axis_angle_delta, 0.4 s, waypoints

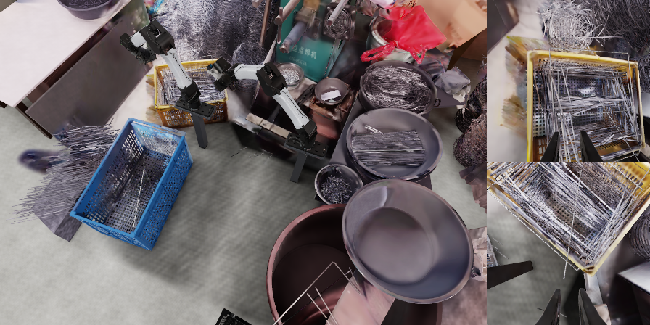R 188 261 393, 16 50 -85, 95 -32 0, 20. L 195 670 441, 56 2 -83, 50 -81 32, 22. Camera -847 -319 1762, 42 17 -89, 38 -92 0

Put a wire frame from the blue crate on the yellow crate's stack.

right position: -0.1 0.0 -0.4; rotation: -0.85 0.52 0.01 0.4; gripper: 2.0
left rotation: 0.84 -0.37 -0.40 0.1; gripper: 2.2
